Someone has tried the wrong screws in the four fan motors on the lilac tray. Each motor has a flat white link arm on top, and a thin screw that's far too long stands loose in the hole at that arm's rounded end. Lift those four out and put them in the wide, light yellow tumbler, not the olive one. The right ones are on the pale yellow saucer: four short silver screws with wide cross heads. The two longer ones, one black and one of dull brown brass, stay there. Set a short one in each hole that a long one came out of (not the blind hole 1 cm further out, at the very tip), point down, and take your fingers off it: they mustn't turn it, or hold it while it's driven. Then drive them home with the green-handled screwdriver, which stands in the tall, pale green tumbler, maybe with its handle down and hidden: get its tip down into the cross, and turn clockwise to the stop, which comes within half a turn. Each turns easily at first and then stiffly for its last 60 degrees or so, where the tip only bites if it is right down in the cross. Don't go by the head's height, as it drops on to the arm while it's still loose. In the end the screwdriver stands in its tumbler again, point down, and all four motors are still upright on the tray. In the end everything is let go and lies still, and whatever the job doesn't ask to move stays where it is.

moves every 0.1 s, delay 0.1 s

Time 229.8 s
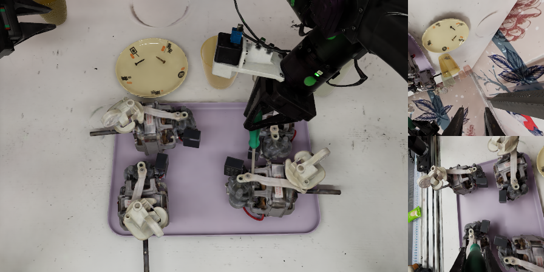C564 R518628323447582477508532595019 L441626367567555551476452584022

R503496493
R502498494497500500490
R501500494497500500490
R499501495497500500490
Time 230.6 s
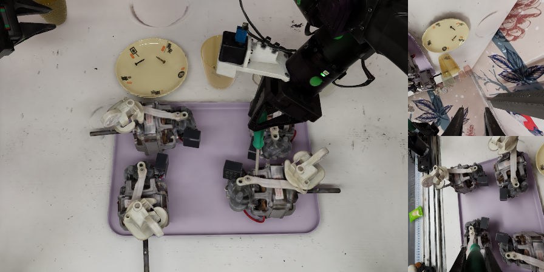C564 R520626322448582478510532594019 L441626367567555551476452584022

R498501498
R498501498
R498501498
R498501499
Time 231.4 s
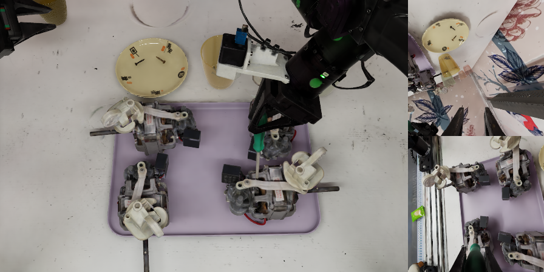C564 R520627321448582476510533594019 L441626367567555551476452584022

R498500501
R499495505
R499491509
R498485511
R498482514
R498485509512497501490
R498488504522494502490
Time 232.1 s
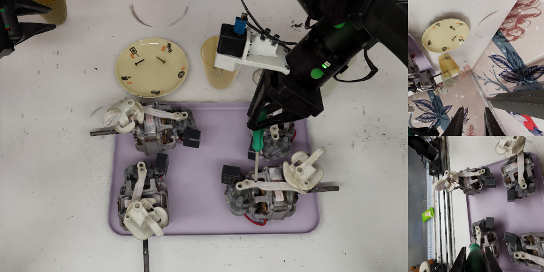C564 R519622320447580471510539592019 L441626367567555551476452584022

R499491498530492503490
R499486499538491505490
R500485506543491506490
R499487511544492507490
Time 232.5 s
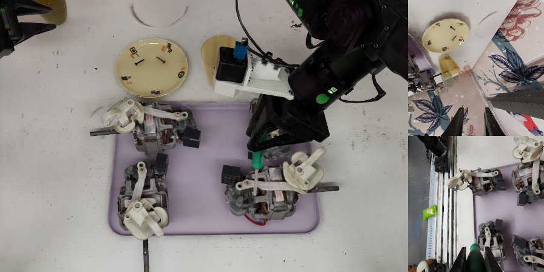C564 R518619309446581476501529596019 L441626367567555551476452584022

R499491514543493507490
R499492516543494507490
R497491524536496506490
R497491526532498505490
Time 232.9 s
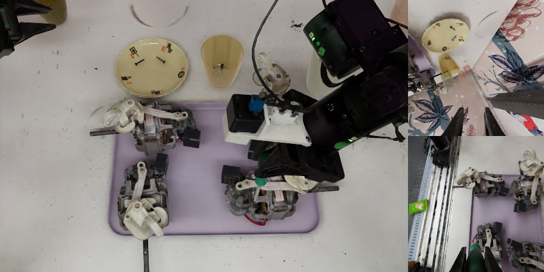C564 R520618300442581490491506599019 L441626367567555551476452584022

R496493528528499504490
R498497523526500503490
R497493525524500503490
R497491527523501503490
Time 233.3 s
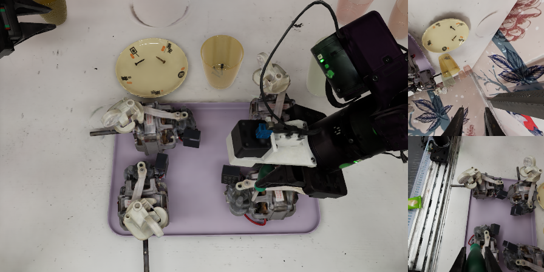C564 R520619298440580495488497599019 L441626367567555551476452584022

R497492528521502503490
R498496526519502502490
R498496525518502501490
R497495525518502502490
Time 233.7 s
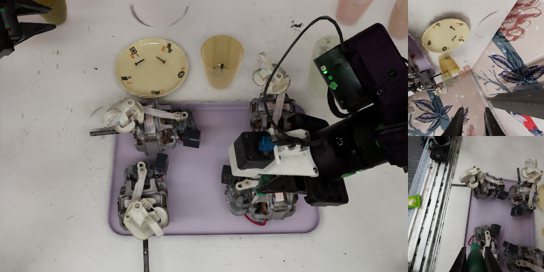C564 R520621296440580497487494599019 L441626367567555551476452584022

R497493527518502502490
R497491528518502502490
R496489530519502502490
R496489530518502502490
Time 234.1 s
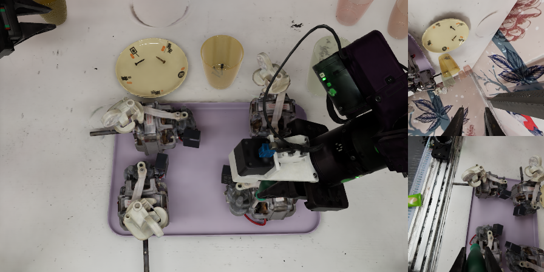C564 R520622295440580496486494599019 L441626367567555551476452584022

R496489530518503502490
R497489530518503502490
R496489528517502503490
R496489524515502503490
R496491519511502503490
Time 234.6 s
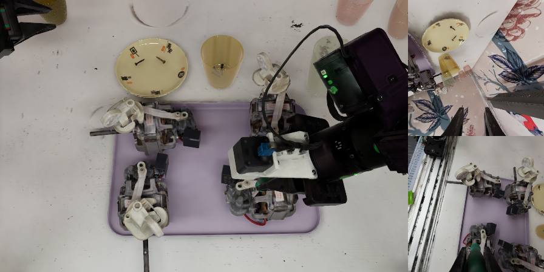C564 R520621298441580503486487598019 L441626367567555551476452584022

R496493514508501503490
R497495509504501502490
R498496505
R499498502
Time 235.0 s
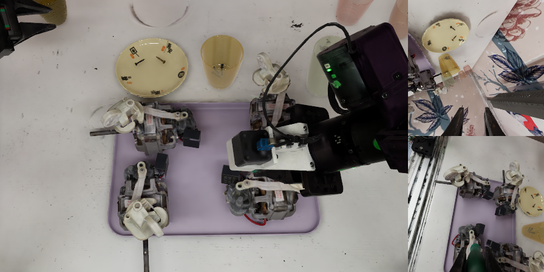C564 R519619302439579510488479597019 L441626367567555551476452584022

hold
hold
hold
hold
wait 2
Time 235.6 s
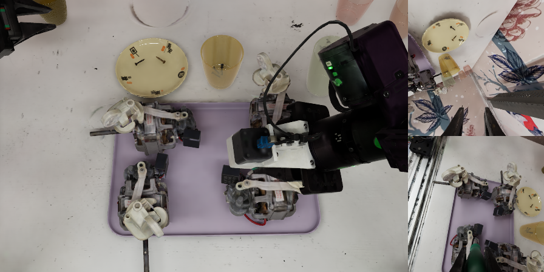C564 R519619302439578511488478597019 L441626367567555551476452584022

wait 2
R500502498
R500502498
R500503498
R499504497
R499506496498499499490
R499507496
R500508496497499499490
R500509496497499499490
R500509495497499498490
R499509494497498498490
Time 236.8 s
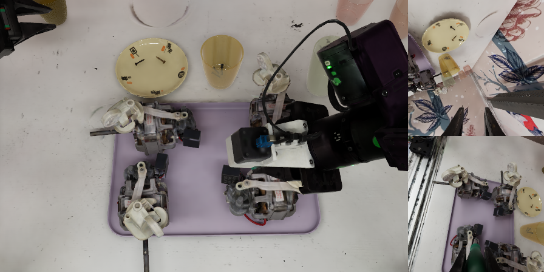C564 R519619303439579510488478597019 L441626367567555551476452584022

R500509494497499498490
R500508495498499499490
R500507494
R500507494
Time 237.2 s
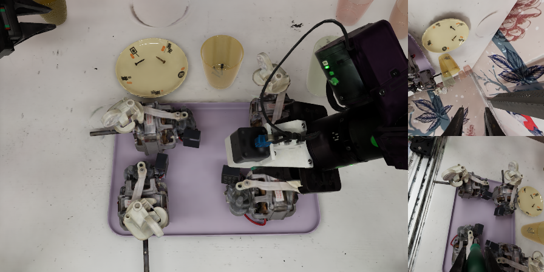C564 R519620303439579510488479597019 L441626367567555551476452584022

R500507494
R500506495
R500503497
hold
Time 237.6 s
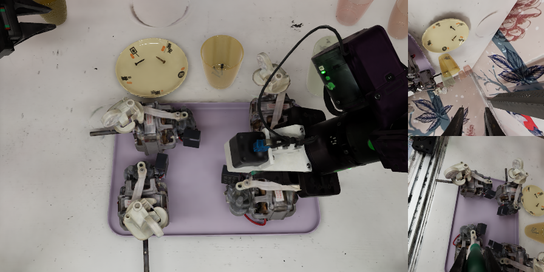C564 R519622302440580508487481597019 L441626367567555551476452584022

R499498499
R499498499
R499498500
hold
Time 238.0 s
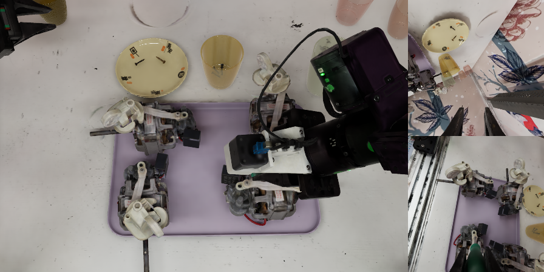C564 R519622301440580507487481597019 L441626367567555551476452584022

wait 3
R500502501499500499490
R500504501
R499506502498500498490
R499507502497500498490
R499509503496500497490
R499510503496500497490
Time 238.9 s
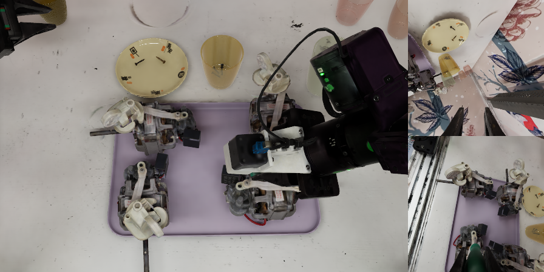C564 R519622301440580507486481597019 L441626367567555551476452584022

R499510503496500497490
R500500500500500500490
hold
hold
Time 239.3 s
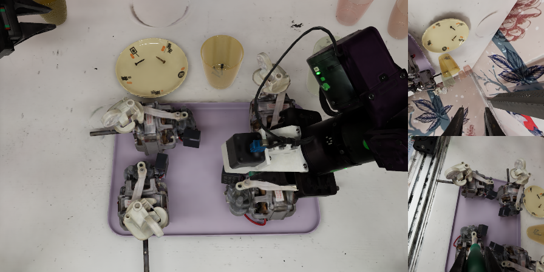C564 R518623302440580506486482597019 L441626367567555551476452584022

hold
R500499500
R501498499501500500490
R501496499
R501496499502500501490
R501497500
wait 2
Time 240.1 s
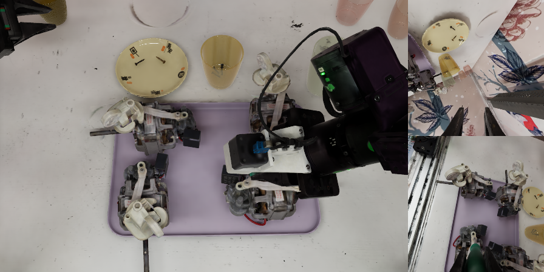C564 R519621301439579508487480597019 L441626367567555551476452584022

R501501501
R501501502
R502501502500501500490
R502501502
R501501502
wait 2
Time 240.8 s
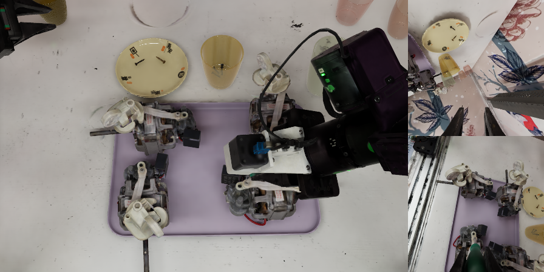C564 R519622301439579508487480597019 L441626367567555551476452584022

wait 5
R500501500499500499490
R499503501
R499505501498500498490
R499507502497500498490
R498509502497500498490
R498509502497500498490
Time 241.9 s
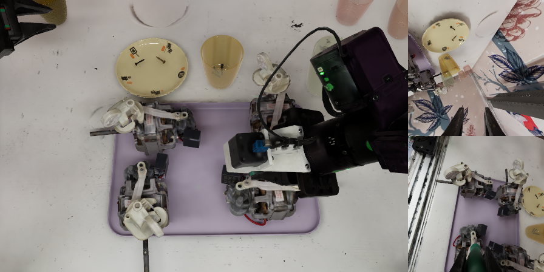C564 R519622302440580507487481597019 L441626367567555551476452584022

R498509502497500497490
R498511502496500497490
R500500500500500500490
hold
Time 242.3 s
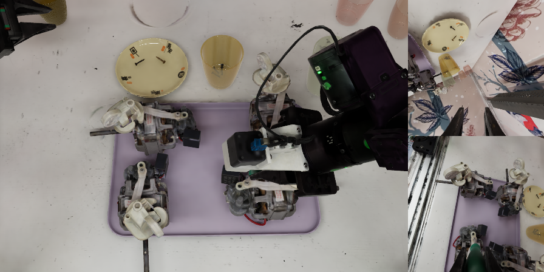C564 R518623302440579507487482597019 L441626367567555551476452584022

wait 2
R503504499499501498490
R506508498498501496490
R510512493495501493490
R513517487492501491490
R518521479492493488490
R522524470492485486490
R524526468490485484490
R526528467486489483490
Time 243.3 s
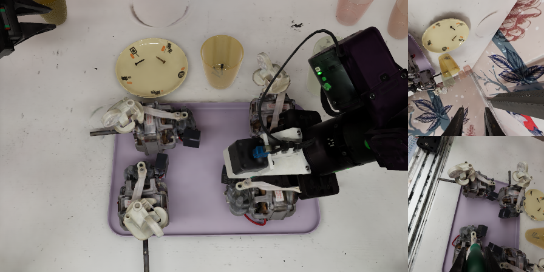C564 R519623301440580505479479596019 L441626367567555551476452584022

R523527475482502485490
R520526482479514486490
R519526486476523487490
R519526489475528488490
